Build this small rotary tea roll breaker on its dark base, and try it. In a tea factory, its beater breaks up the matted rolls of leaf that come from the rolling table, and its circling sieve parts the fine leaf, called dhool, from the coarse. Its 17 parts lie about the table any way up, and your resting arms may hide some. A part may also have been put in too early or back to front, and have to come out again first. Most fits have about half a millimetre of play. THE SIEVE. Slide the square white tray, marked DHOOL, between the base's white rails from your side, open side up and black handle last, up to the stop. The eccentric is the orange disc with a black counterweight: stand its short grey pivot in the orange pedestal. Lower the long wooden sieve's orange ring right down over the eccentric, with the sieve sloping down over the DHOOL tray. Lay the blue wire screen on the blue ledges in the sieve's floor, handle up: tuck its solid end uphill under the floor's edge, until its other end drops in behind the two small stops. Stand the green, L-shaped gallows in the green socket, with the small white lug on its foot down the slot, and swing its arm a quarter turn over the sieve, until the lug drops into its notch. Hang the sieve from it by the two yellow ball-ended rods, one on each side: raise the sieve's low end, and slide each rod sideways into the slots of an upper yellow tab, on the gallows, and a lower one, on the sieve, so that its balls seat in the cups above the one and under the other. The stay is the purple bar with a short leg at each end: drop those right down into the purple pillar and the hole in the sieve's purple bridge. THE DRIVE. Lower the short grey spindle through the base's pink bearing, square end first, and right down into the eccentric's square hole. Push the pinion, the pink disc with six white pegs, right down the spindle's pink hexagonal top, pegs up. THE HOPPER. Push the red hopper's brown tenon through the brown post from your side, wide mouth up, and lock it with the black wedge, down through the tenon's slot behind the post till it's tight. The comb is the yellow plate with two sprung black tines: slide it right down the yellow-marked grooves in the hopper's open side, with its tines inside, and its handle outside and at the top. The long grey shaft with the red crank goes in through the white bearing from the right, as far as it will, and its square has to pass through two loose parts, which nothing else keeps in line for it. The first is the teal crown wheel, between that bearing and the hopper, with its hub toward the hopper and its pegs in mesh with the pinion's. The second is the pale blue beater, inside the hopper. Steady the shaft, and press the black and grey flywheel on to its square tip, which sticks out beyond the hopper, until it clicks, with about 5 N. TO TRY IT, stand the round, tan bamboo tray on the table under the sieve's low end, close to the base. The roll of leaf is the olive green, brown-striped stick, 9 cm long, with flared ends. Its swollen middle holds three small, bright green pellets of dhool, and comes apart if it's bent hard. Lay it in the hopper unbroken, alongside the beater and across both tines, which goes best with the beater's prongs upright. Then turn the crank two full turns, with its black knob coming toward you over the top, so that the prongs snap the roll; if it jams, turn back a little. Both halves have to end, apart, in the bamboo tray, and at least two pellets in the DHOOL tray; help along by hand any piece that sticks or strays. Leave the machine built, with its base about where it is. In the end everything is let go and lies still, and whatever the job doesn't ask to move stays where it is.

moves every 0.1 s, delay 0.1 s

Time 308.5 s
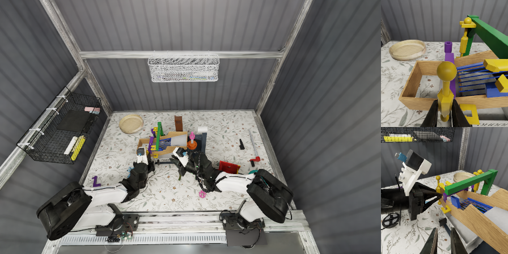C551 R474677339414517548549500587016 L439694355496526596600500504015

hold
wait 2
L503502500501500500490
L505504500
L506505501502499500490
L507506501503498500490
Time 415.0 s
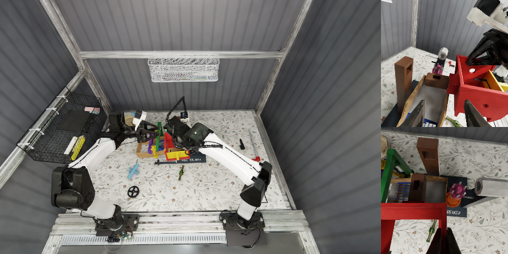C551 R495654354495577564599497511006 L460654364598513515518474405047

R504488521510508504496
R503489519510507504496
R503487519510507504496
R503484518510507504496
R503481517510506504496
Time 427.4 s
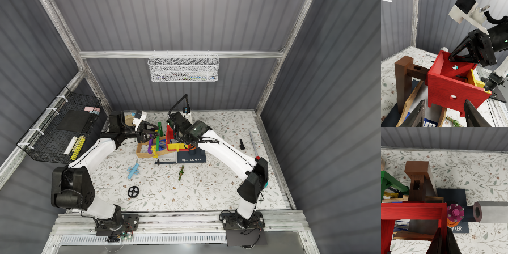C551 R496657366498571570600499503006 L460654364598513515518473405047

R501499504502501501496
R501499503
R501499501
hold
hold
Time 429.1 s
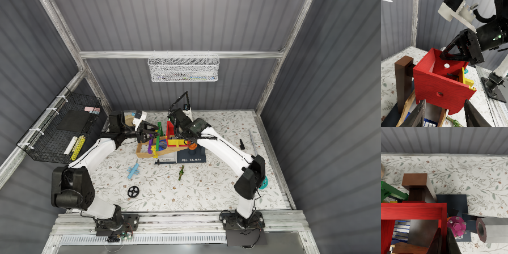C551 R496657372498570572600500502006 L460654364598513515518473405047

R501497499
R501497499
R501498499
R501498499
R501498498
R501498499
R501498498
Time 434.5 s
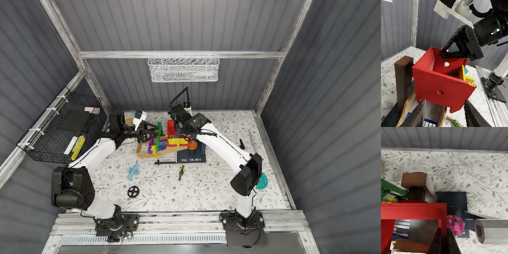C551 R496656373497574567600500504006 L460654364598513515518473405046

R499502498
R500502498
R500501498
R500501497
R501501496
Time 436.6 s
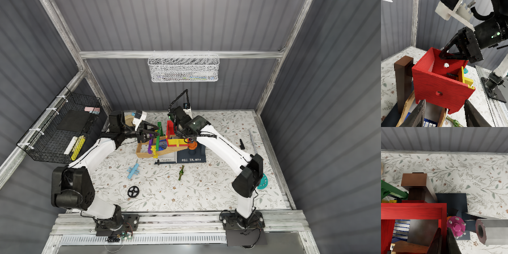C551 R496657373498572569600500503006 L460654364598513515518473405046

R500499506
R500499508500500501496
R500499508
R500499508
R500499508
R500499508
R499499508
R500499508
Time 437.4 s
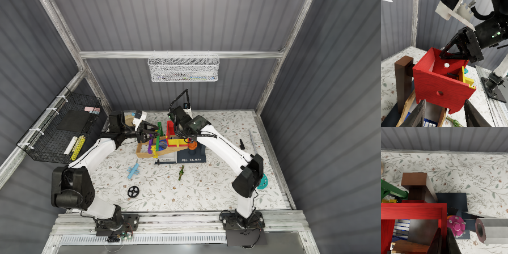C551 R496657373498573569600500503006 L460654364598513515518473405046

R499499508
R499499508
R499500507
R499500507
R499500507503502500496
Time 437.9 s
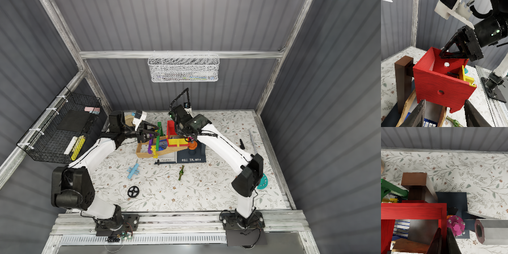C551 R496657373497574568600500504006 L460654364598513515518473405046

R498500507
R499500506
R499500504
R499499502
hold
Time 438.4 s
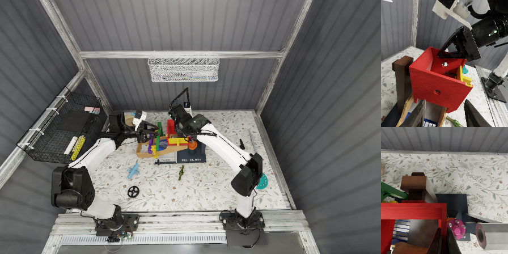C551 R496657374497573569600500504006 L460654364598513515518473405046

R500499503
R500499505
R500499506
R500499507
R500498507
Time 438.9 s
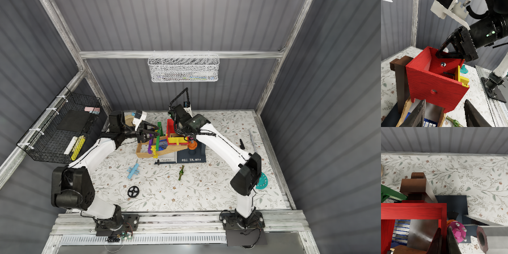C551 R496657376498572570600500503006 L460654364598513515518473405046

R500498507
R501498507
R501498508
R500498507
R500498507
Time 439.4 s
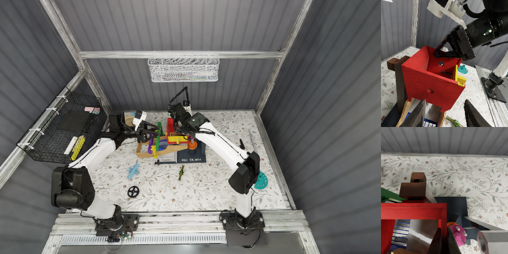C551 R496657377499572569600499503006 L460654364598513515518473405046

R500499506
R500499506
R501499506
R500499506
R500499505
R500499503
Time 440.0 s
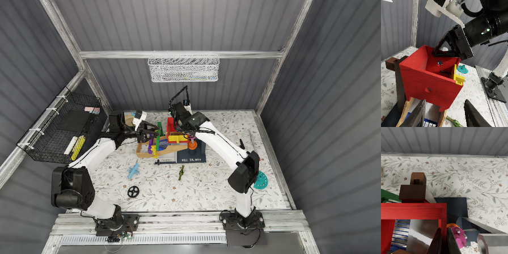C551 R496657378498572569600499503006 L460654364598513515518473405046

R500499502
R500499502
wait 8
R499499500500500500514
R499500499500499500512
R499501499500499500509
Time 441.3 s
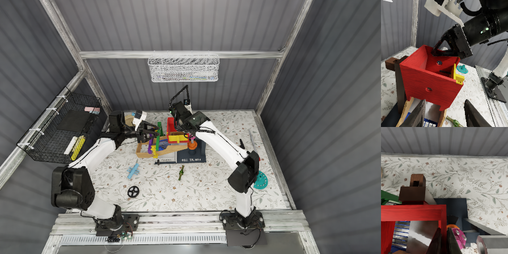C551 R496655381498570572600501501012 L460654364598513515518473405046

R494515484493495496500
R494521478490493494500
R491525474487491493500
R489526472486490493500
R491526473486490493500
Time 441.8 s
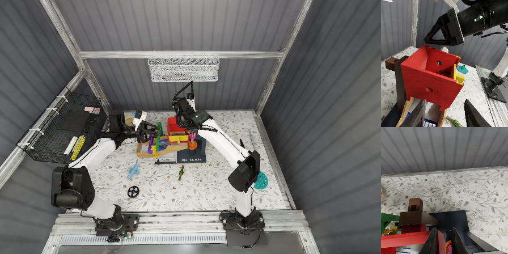C551 R498650386501563577600505495017 L460654364598513515518473405046

R492525475487491494500
R496522480489493495500
R501518486491496495500
R504511491494498496500
R503504495497499498500
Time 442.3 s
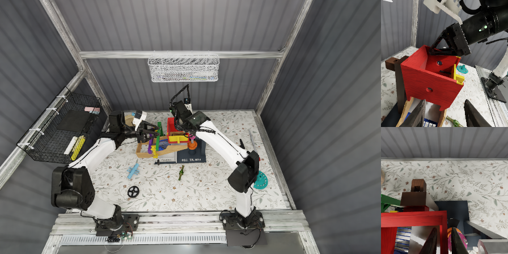C551 R496656380498571570600501502017 L460654364598513515518473405046

R502501498
hold
R500498501
R500498501
R500498501
R500498501
R500498501
R500498501
R500498501
R501498501
R501490493
R501482485
R501472476
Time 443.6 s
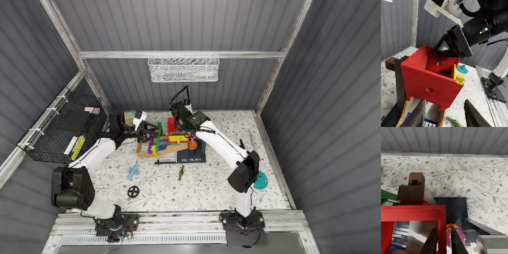C551 R496657378498573568600499504017 L460654364598513515518473405046

R503461470
R507459472503502501520
R510464475502503501520
R514474481499503500511
R517483487496503499500
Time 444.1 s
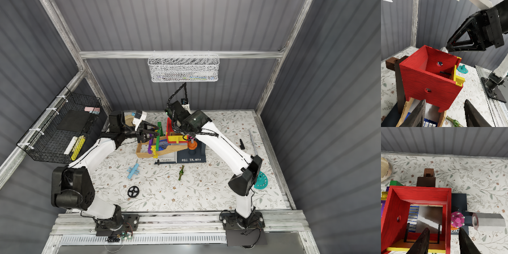C551 R494646369496572569600500506036 L460654364598513515518473405046

R521488491494503499500
R522493492492502499500
R526499493489502498500
R531502494486501498500
R537509496484501497500
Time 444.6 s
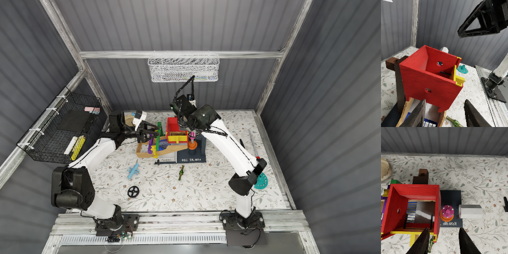C551 R501638366496575567600501504036 L460654364598513515518473405046

R541516496482499497500
R538520496483498496500
R538521496484497497500
R538520495486496499500
R540518496487496500500
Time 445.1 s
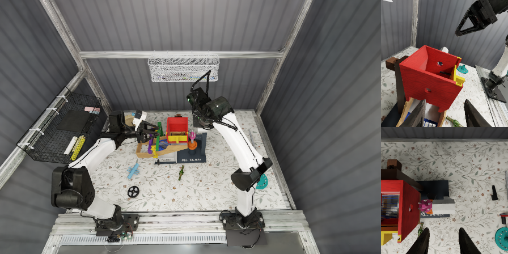C551 R517643367501585553600499500036 L460654364598513515518473405046

R529510496491496501500
R525511500493496502500
R525517501492495501500
R531522503491496501500
R524514505494497502500
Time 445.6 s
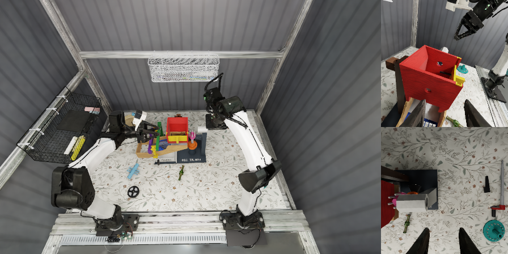C551 R533651367502592540600497500036 L460654364598513515518473405046

R522514506495496503500
R522516506495496503500
R528523507494496502500
R522517506495497502500
R520517507496496502500
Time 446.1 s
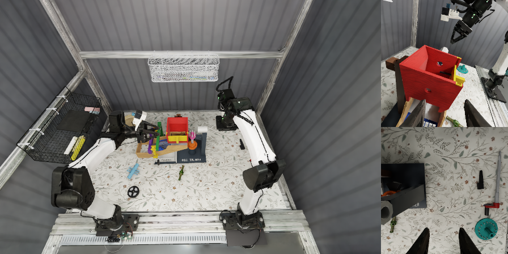C551 R544658369502595533600498500036 L460654364598513515518473405046

R521518509496496503500
R526527511494497502500
R521522509495498502500
R519526511494497502500
R519532513492496502500
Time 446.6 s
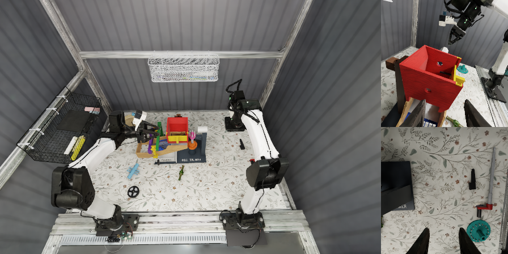C551 R555664372502596529600498501036 L460654364598513515518473405046

R524539514491497502500
R520533511492498502500
R518533511492498502500
R518532512493497502500
R522538514492497502500
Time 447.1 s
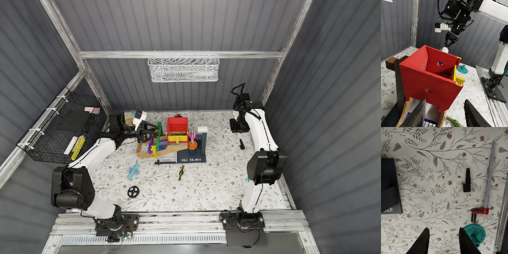C551 R563674376502598522600497502036 L460654364598513515518473405046

R519532511493498502500
R518534510492498502500
R517535511492498503500
R521540513491498503500
R517532511493499503500
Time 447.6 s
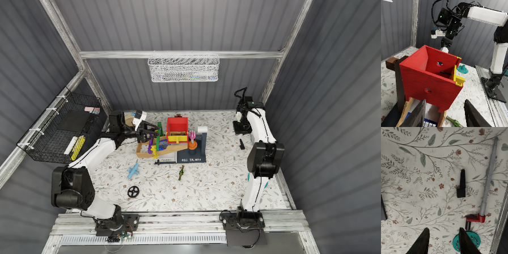C551 R572687381502599512600497503036 L460654364598513515518473405046

R517530513494499503500
R515528514494499503500
R517532516493499503500
R514531511492499503500
R512529506492499503500
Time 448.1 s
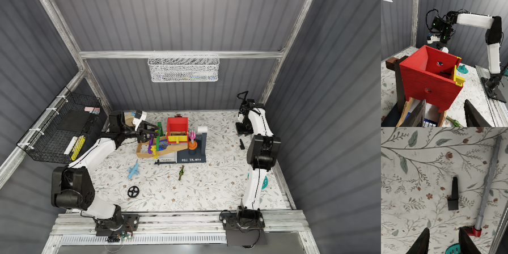C551 R579697386502600507600497503036 L460654364598513515518473405046

R509523504493499502500
R507520504494499502500
R507520501493500502500
R507520499492500503500
R506518497492500503500
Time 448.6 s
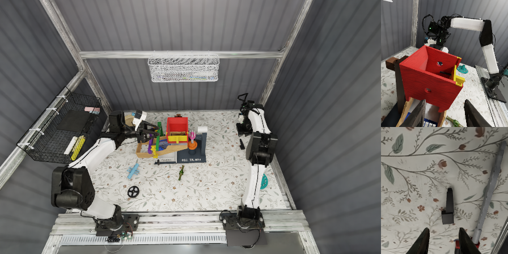C551 R582704391502600504600498504036 L460654364598513515518473405046

R506516496493500502500
R505515495493500502500
R505515495493500502500
R505515496493501502500
R504514494493501502500
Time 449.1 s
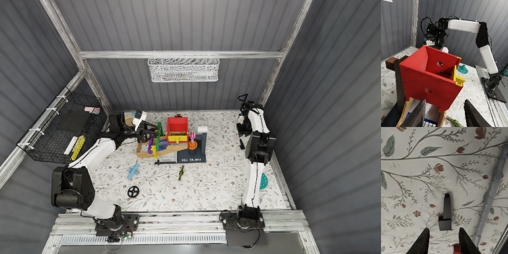C551 R583707393502600502600498505036 L460654364598513515518473405046

R504511492494501502500
R503509491494501502500
R503508492495501502500
R503508492495501502500
R503508492495501502500
R502508493495500502500
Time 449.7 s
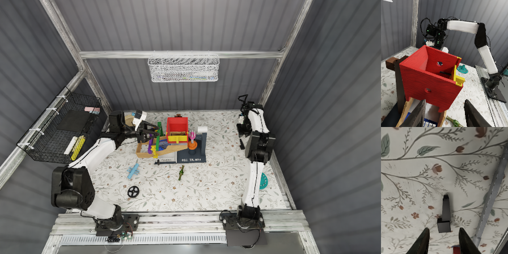C551 R584708392501600500600499504036 L460654364598513515518473405046

R500507495496500502500
R499503497
R498499499
R498498501
R498498502
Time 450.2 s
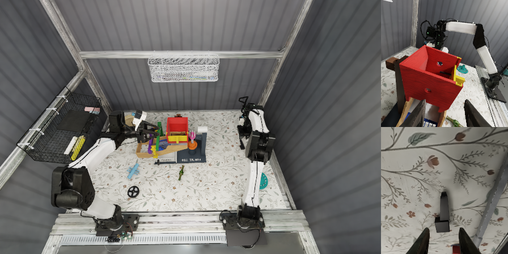C551 R585710390501600495600500504036 L460654364598513515518473405046

R499498501
R499499501
hold
hold
hold
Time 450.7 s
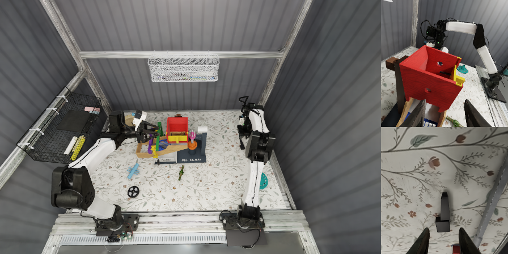C551 R585710390500600496600500504036 L460654364598513515518473405046

R500508500501499500500
R500515500
R500518499
R501515501502498499500
R501510504503498499500
R502508504504498499500
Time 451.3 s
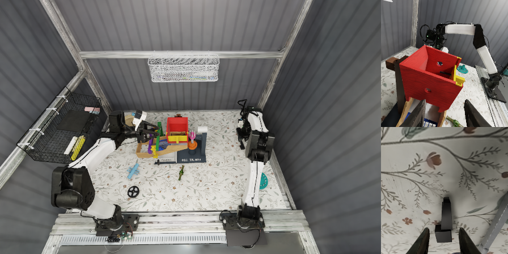C551 R584717389499600494600501505036 L460654364598513515518473405046

R502506503503499499500
R501507502
R502504503503499499500
R502506502
R501504500
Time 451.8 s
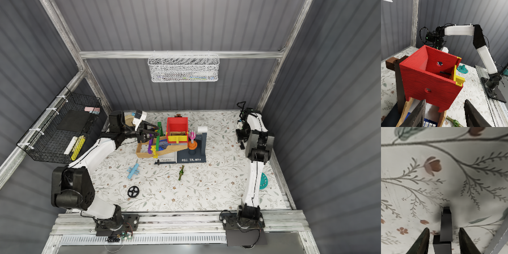C551 R584720390500600495600501507036 L460654364598513515518473405046

hold
R502498501
R502497501
R501497501
R501496500
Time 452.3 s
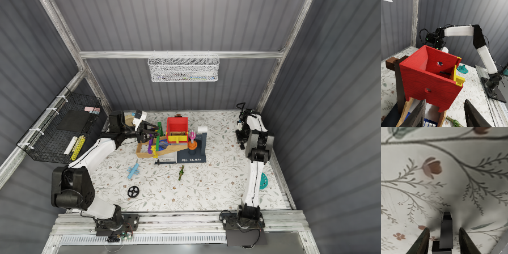C551 R584722390500600495600501507036 L460654364598513515518473405046

R501494501
R502494501
R502494501
R501495501
R501497500
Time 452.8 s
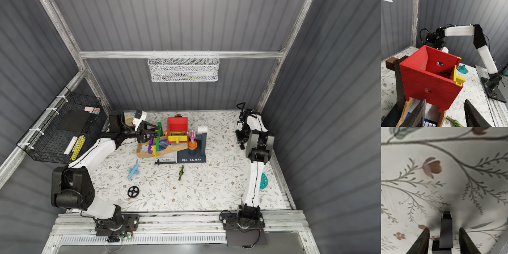C551 R585721390500600497600500507036 L460654364598513515518473405046

hold
hold
R500501499500500500464
R500501500500500500464
R500501500500500500484
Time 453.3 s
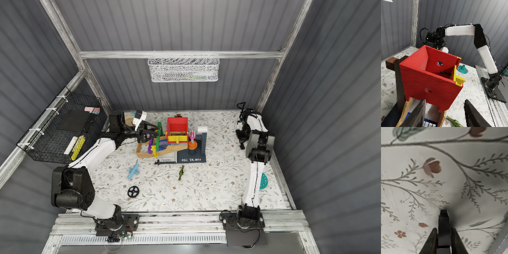C551 R585720390500600497600500507014 L460654364598513515518473405046

R500500500500500500488
R500500500500500500488
R500500500500500500488
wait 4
R500489500 L503495495508500501500
R500477500 L506491489515501502500
R498468497501501502490 L509487484523501503500
R496461496503503503490 L509482481529501503500
R487464485506507508490 L509479481532500503500
